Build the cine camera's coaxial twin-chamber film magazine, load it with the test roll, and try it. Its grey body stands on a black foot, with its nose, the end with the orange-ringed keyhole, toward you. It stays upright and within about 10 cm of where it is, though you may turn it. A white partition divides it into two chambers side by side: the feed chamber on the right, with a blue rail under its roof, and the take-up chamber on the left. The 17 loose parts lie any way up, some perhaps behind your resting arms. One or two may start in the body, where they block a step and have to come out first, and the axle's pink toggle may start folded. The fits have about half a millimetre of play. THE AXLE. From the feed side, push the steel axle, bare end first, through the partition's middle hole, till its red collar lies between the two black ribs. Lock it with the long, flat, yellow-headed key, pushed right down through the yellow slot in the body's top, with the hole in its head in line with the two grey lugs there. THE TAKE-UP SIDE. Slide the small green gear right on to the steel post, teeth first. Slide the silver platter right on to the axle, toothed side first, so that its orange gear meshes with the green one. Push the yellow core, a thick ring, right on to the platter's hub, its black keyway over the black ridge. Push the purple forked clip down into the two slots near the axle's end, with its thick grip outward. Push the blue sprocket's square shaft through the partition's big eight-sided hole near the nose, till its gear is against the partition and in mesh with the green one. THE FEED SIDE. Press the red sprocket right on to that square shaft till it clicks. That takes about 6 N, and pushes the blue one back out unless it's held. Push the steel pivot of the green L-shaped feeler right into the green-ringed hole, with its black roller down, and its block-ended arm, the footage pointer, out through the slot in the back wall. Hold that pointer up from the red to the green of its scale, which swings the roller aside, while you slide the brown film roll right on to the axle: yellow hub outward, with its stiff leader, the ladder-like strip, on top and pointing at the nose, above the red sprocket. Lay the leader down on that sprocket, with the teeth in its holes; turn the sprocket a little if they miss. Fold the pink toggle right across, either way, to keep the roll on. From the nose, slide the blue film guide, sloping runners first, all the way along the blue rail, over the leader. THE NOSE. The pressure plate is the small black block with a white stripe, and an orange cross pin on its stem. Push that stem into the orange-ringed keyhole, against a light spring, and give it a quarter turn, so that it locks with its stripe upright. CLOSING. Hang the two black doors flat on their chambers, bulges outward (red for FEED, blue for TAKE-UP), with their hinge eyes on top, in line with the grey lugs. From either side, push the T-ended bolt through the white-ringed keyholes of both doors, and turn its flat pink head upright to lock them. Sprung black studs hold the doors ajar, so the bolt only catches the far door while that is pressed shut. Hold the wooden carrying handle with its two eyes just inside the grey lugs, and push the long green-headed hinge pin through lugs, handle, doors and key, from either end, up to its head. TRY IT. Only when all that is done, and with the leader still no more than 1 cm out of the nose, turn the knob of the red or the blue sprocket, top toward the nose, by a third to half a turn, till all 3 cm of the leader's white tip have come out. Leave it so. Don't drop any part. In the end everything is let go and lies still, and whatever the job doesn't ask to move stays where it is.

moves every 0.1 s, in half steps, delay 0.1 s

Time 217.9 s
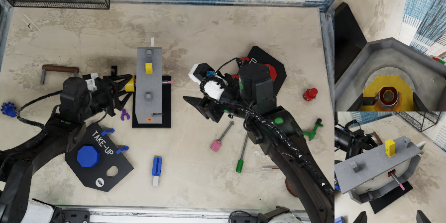C572 R515691322428551547553497585057 L474720337573536559499415553046

L514502504
L510504503
L510504501
L508504500
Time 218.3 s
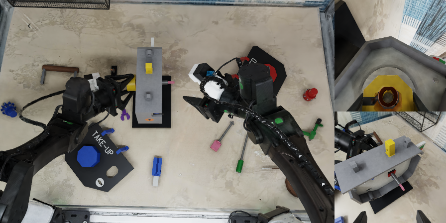C572 R515691322428551547553497585057 L474720337571536560498415553046

L508504500
L506504500
L506504500
L506504500
L506504500
L506504500
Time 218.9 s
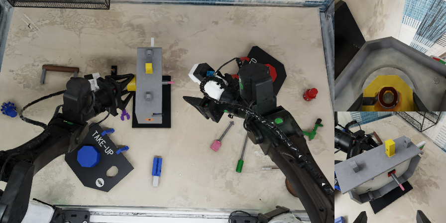C572 R515691322428551547553497585057 L474720338571536560498415553046

L506504500
L505504497
L505504497
L503504497
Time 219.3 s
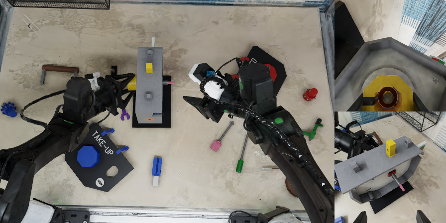C572 R515691322428551547553497585057 L475720338572535560498415552046

L503504497
L511504497
L518504496
L521502497499504502490
L524502496
L524502494
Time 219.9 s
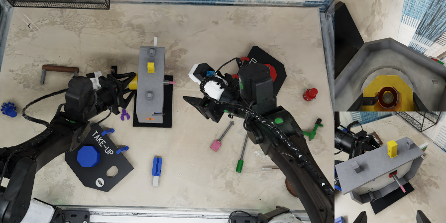C572 R515691322428551547553497585057 L476720339572535560498414552046

L527502493501504502490
L523502492
L522502489
L520502489
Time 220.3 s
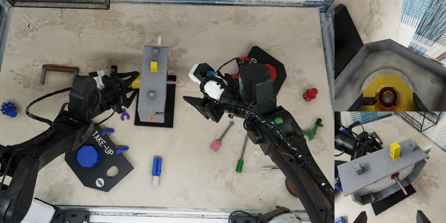C572 R515691322428551547553497585057 L478720339571535561499414551046

L518502488498506499490
L516502488498506499490
L516502488498506499490
L514502487498506499490
L514502487498506499490
L514502487498506499490
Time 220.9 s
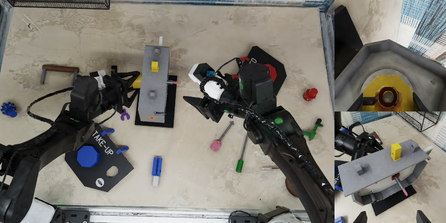C572 R515691322428551547553497585057 L479720340571535561499414551046

L514502487498506499490
L511502489498506499490
L509502490498506499490
L505502491
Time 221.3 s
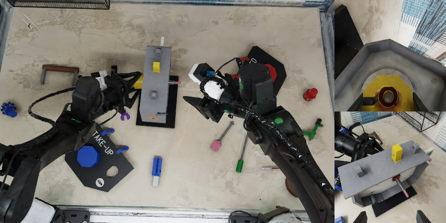C572 R515691322428551547553497585057 L480720339571535561499414551046

L504502493
L504502493
L502502494
L503502495
L503502495
L502502494
L502502494
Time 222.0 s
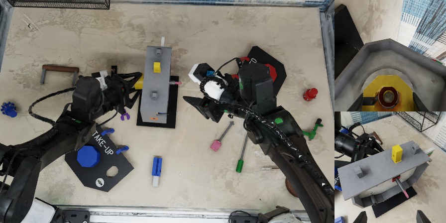C572 R515691322428551547553497585057 L480720339572535560499414551046

L501502496
L501502496
hold
hold
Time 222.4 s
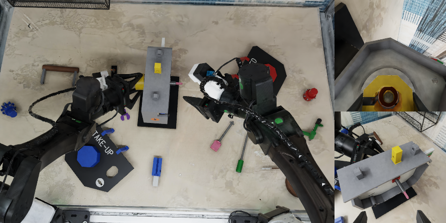C572 R515691322428551547553497585057 L480720338573535559500414551046

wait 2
L489502501
L481502503
L474502503
L474502505
L469502506
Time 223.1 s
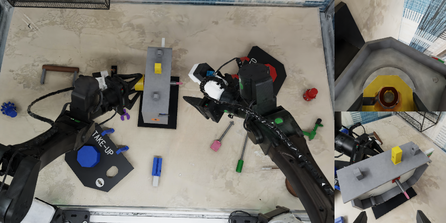C572 R515691322428551547553497585057 L480720338575535557501414551046

L464502509499492502490
L460502510499490502490
L458502511499488502490
L459502514501486502490
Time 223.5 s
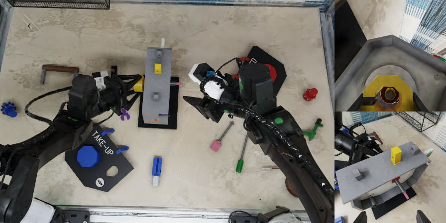C572 R515691322428551547553497585057 L480720336577535553502415553046

L459500520503482503490
L459500520503482505490
L459500520503480505490
L459500520503480505490
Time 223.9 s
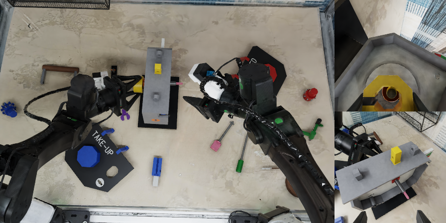C572 R515691322428551547553497585057 L479720336578534552502415553046

L459500520503480505490
L464502517503482505490
L470504519503484505490
L478502519503486505490
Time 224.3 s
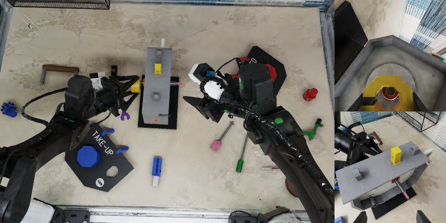C572 R515691322428551547553497585057 L477720336577535554501415553046

L484498521503488503490
L487494519505488503490
L489494518504492501490
L494492513504494501490
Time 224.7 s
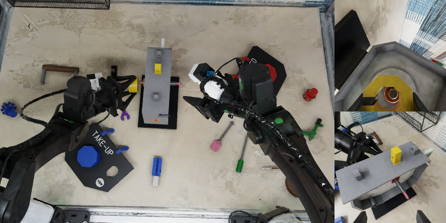C572 R515691322428551547553497585057 L475721337573536557501415553046

L498492508
L502490507
L503490503
L505490503
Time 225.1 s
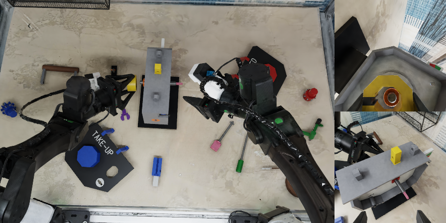C572 R515691322428551547553497585057 L474721338572537559500415553046

L505490503
L505490503
L504492501
L504494501
L502496499
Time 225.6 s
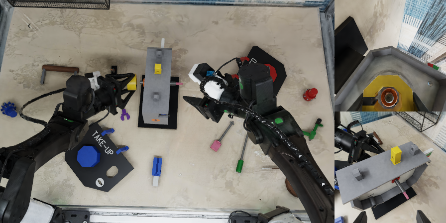C572 R515691322428551547553497585057 L475720338572536559500415552046

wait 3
L486502492495492509490
L469506483490482520490
L449522480485474531490
L439546480479470540490
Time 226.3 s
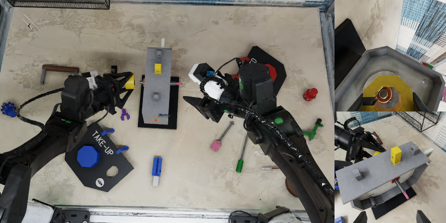C572 R515691322428551547553497585057 L472716338567538564500414551046

L426578482473466547490
L417594484468466549490
L413592483470468552490
L412582481471470552490
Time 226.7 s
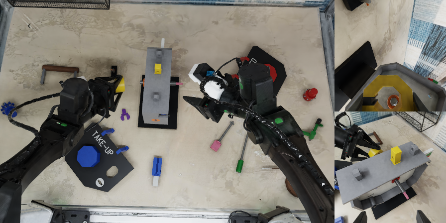C572 R515691322428551547553497585057 L463724337549555568508420559046

L411570476473472553490
L410564474475474553490
L407560469475476555490
L404558466473478555490
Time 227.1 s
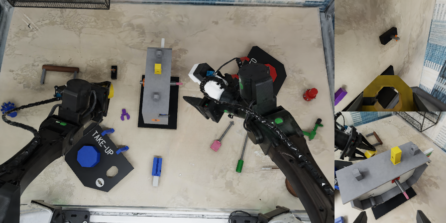C572 R515691322428551547553497585057 L453731335527569567517428568046

L401554461472478557490
L399550459472480559490
L398544454470480558490
L397542452469482560490
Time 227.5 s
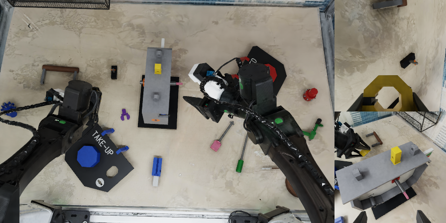C572 R515691322428551547553497585057 L442735332505578562526439575046

L396536447467484562490
L395536443467486562490
L398532442465486563490
L398530440462488564490
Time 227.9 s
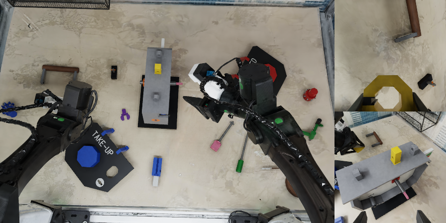C572 R515691322428551547553497585057 L431736328482581555533452581046

L400524442460490564490
L402520443460490564490
L402522447460492566490
L407524454458494565490
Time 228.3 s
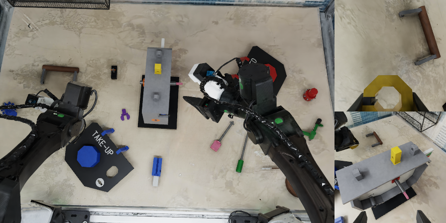C572 R515691322428551547553497585057 L421737324461580546539470587046

L419540462462494556490
L433544465467496547490
L446546469471498538490
L456540472477498531490
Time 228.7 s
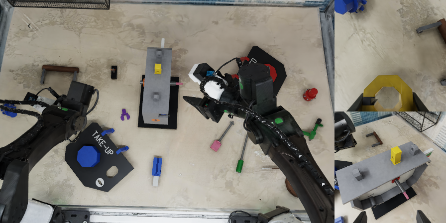C572 R515691322428551547553497585057 L414742323447576537542486590046

L460538471480498528490
L463532469481498524490
L466532464480498521490
L469536463480496520490
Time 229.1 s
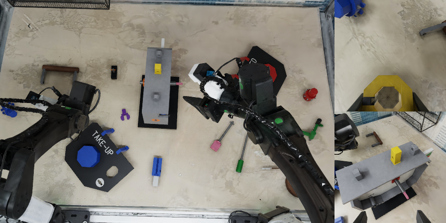C572 R515691322428551547553497585057 L412744325443574537543489589046

L472534459481496518490
L472538457479496517490
L472538457481496516490
L472536459481496516490
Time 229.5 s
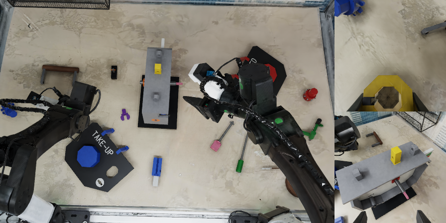C572 R515691322428551547553497585057 L412747325443573536543489590046

L472532457481496516490
L472526459481496516490
L472524459481496516490
L472524457479496517490
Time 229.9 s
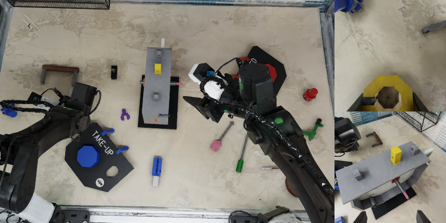C572 R515691322428551547553497585057 L412747325443573537543488589046

L471524455479496517490
L474522460480498513490
L481512470487498511490
L491502487492500506490
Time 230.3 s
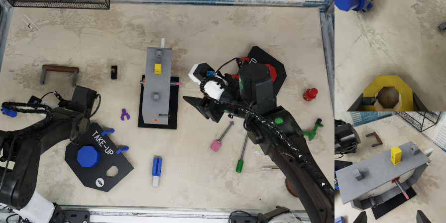C572 R515691322428551547553497585057 L409750320438572531542498591046

L497500495
L502500499
hold
L503500503
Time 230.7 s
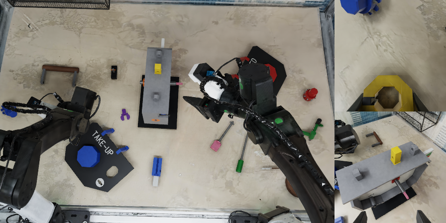C572 R515691322428551547553497585057 L408750320437572529542500591046

L503500503
L503500503
L503500503
L503500503
L503500503
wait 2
L501500502502500499520
L501500502502500499520
L501500502501500498519
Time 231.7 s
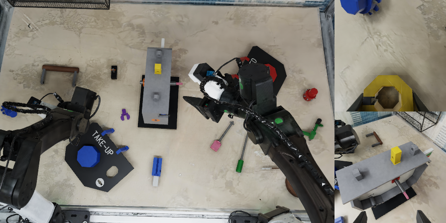C572 R515691322428551547553497585057 L408751320437572529542500591064

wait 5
L514490495
L525478492
L532468488
L533460486
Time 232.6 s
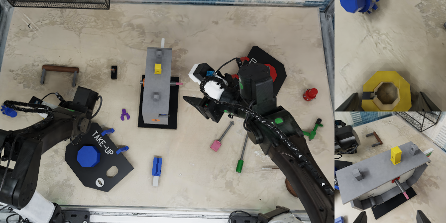C572 R515691322428551547553497585057 L411749319437572530544501590065

L529456483
L526456480504496499500
L515466483
L504476486
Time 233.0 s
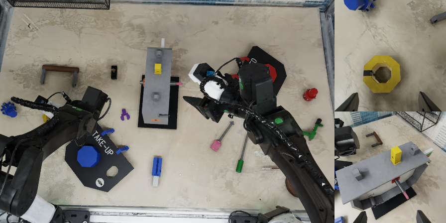C572 R515691322428551547553497585057 L416745318438573531545500589065

L496484491504494501500
L497486497504496501500
L498486499506496502500
L498486501
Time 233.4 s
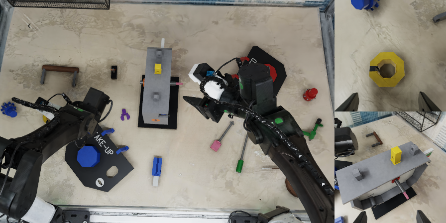C572 R515691322428551547553497585057 L416744316438573529543501590065

L499488502
L499492502
L499496502
hold
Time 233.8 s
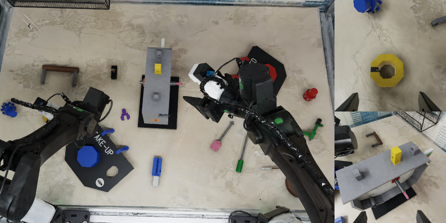C572 R515691322428551547553497585057 L416743317437572530542499591065

hold
hold
hold
L494478498493504496500
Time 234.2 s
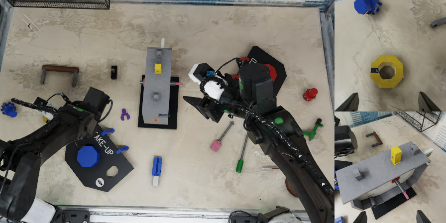C572 R515691322428551547553497585057 L416742317437571530542499591065

L487456494486506492500
L482462489475514485500
L477484479464520480500
L480516468455528475500
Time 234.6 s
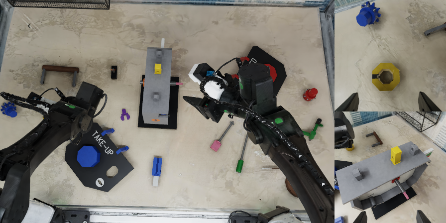C572 R515691322428551547553497585057 L413735317440575529545501589065

L486530467451534473500
L494534469457542468500
L498534470462544465500
L503534472468550465500
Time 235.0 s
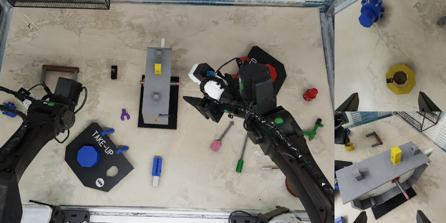C572 R515691322428551547553497585057 L408736313453586521557512582065

L508532477472552464500
L511528482479554463500
L513524489485556463500
L514520493493558465500
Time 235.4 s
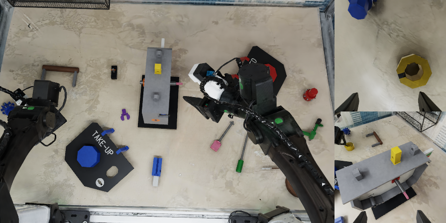C572 R515691322428551547553497585057 L406739309469593517573512567065

L518518496497560466500
L519512499504562468500
L520508503509562467500
L519504505516562471500
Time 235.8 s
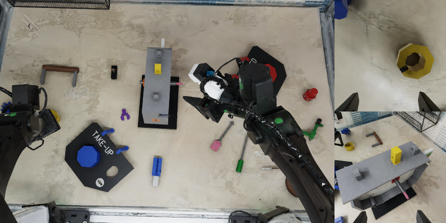C572 R515691322428551547553497585057 L405739307486597521588503548065

L520498511520562472500
L520496511525562476500
L519492515528560479500
L519490515534560482500
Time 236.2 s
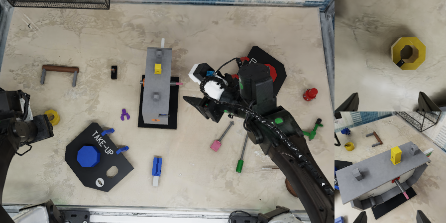C572 R515691322428551547553497585057 L404739306500596528596492526065

L518486517537560485500
L516482519540558488500
L515478521544558491500
L515476521547556496500
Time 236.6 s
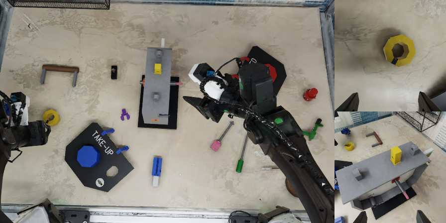C572 R515691322428551547553497585057 L403737306511591539599486503065

L515476521548556498500
L513474520549554501500
L511472520551552501500
L509480519553550504500
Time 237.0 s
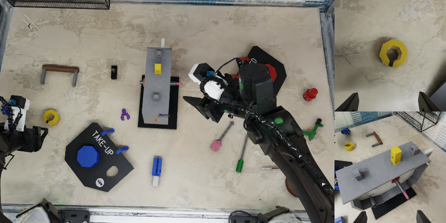C572 R515691322428551547553497585057 L402735306519584550598490481065

L512486518554548506500
L518502526542538505500
L523512531532528502500
L522514535527520499500
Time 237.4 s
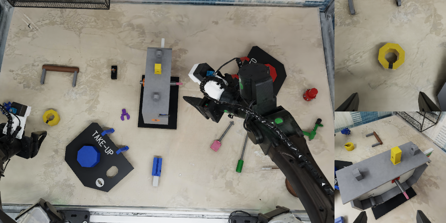C572 R515691322428551547553497585057 L402736306523578559594498466065

L522518533522514496500
L521514528518512494500
L519510528516510494500
L516508525514508493500
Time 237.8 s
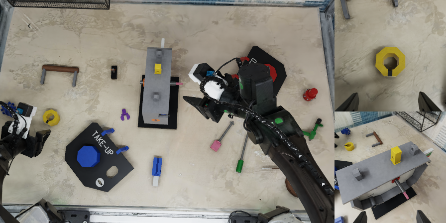C572 R515691322428551547553497585057 L403740309524576560593500462065

L517510521512506493500
L518512519512506493500
L516512517512506493500
L513508514510506492500
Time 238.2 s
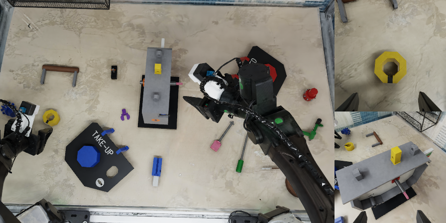C572 R515691322428551547553497585057 L404742310525575561592501461065

L511502511510506492500
L514498510510506492500
L514498508510506492500
L514498508508506492500
